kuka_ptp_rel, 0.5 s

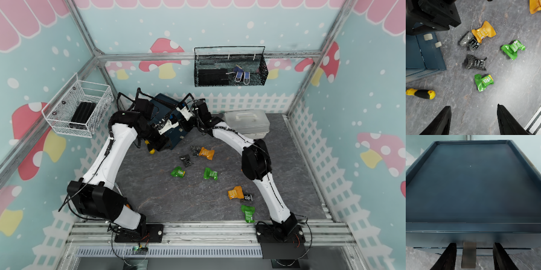R joints 38 139 127 -16 -18 -9, 507 152 185, 48 75 -45, 84 -54 -1, 44. L joints -11 87 94 -75 18 38, 315 193 250, 28 -37 -89, -78 -62 1, 55. Camera -136 30 859, 63 0 -78, 0 -100 0

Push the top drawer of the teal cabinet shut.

R: PTP_REL {A1 0.16, A2 2.17, A3 4.06, A4 -1.87, A5 0.18, A6 0.09}
R: GRIP(44.4)
L: GRIP(55.7)
